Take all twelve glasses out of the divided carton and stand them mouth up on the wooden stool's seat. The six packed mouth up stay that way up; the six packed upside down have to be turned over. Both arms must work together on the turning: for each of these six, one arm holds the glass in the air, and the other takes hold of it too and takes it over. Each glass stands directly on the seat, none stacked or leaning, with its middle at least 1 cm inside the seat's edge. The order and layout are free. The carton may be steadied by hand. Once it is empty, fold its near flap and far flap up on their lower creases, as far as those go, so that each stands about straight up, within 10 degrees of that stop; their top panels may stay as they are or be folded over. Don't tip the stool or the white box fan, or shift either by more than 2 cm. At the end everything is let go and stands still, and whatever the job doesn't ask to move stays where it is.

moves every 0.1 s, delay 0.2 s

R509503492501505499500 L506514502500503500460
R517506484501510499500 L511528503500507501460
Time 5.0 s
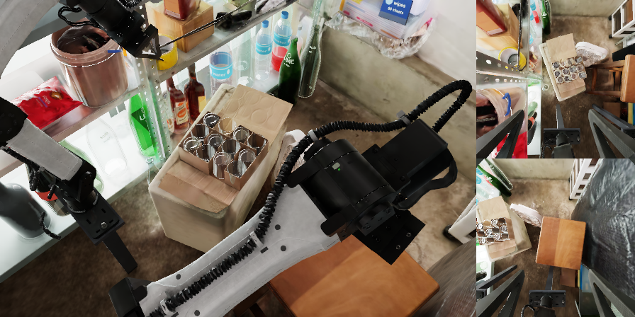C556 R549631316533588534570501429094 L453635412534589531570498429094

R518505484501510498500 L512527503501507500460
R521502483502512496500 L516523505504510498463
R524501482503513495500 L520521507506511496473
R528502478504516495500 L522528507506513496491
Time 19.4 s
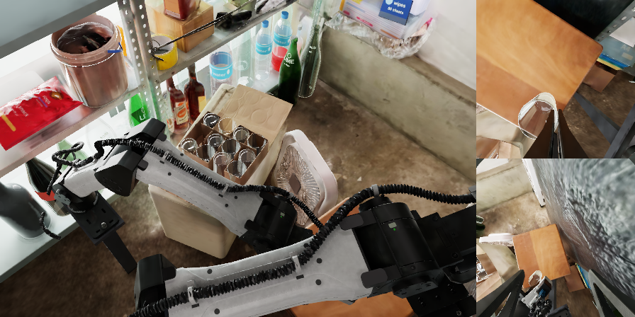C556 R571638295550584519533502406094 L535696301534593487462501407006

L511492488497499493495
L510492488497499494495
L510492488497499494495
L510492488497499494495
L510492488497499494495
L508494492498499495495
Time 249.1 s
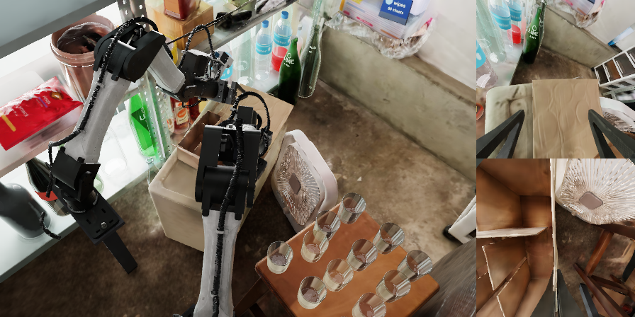C556 R509731393510598519582503443002 L501726465574555539565456439093

L505484515507500494500
L505484515507499495500
L505485514507499495500
L505485514506499495500
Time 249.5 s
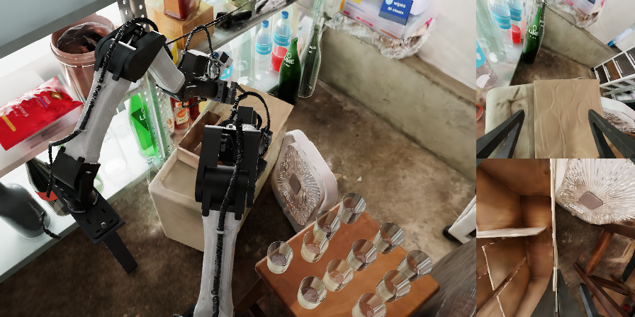C556 R509731393510598519582503443002 L501726466574555539565455439093

L504487513506499496500
L502490509504499497500
L501495505
hold
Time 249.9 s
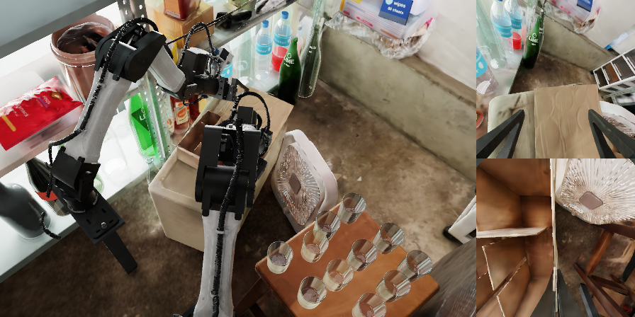C556 R509731393510598519582503443002 L502724469576550541564456437093

hold
hold
hold
hold
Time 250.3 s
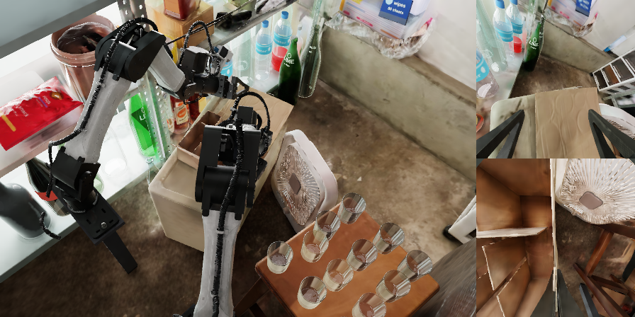C556 R509731393510598518582503443002 L502723470576549543564456437093

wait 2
L501507499
L503513498
L503522499
L503526499
L503524500
L503519500
L504510501
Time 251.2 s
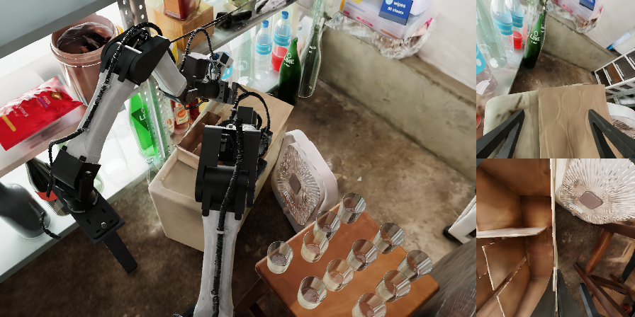C556 R509731393510598518582503443002 L502730470576550542564455438093

L504507499501502499500
L506506493500505500500
L508506489499509501500
L509506486499511502500
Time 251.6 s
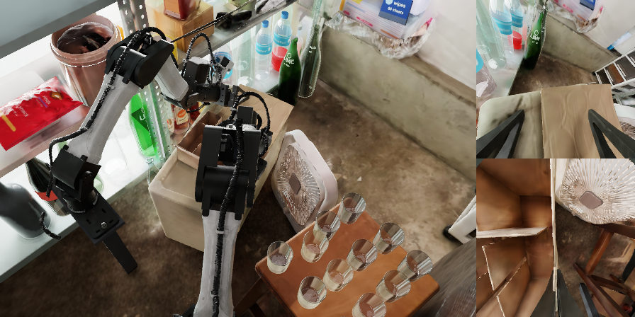C556 R509731393510598518582503443002 L503733471577548543563456436093

L509506484499513502500
L507507484498512503500
L506509483498512503500
L505510483498512504500
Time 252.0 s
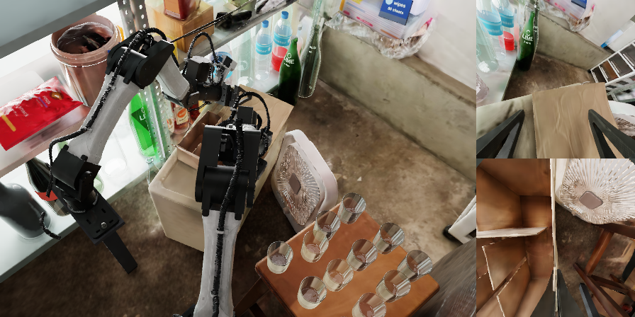C556 R509731393510598518582503443002 L505732470581546537557455431093

L505511483498512504500
L503511485497509504500
L501510487497507503500
L500510488497505503500
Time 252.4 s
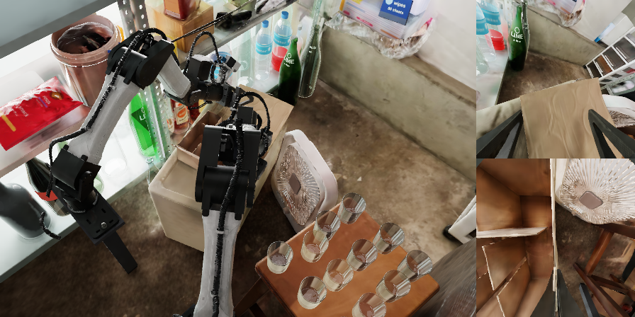C556 R509731393510598518582503443002 L507732468584546530551456426093

L499510490498504503500
L499510491498503503500
L499509492498503503500
L499508493498502503500
